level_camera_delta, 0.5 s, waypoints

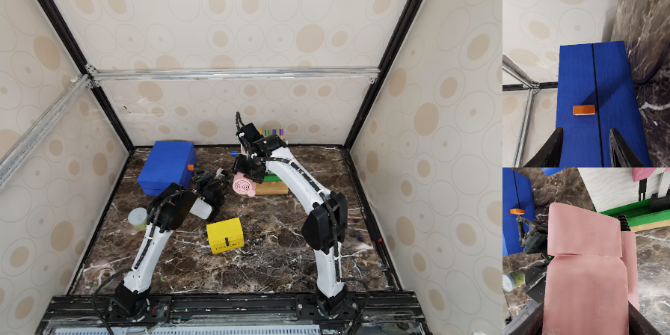R -25 670 515, -31 91 28, 92 36 -15, 67. L -244 824 642, -61 2 79, -6 100 -7, 45. Camera 897, 0 77 64, 100 0 0

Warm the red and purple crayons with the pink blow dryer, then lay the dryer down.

R632500506500500500489 L500500500500500500501
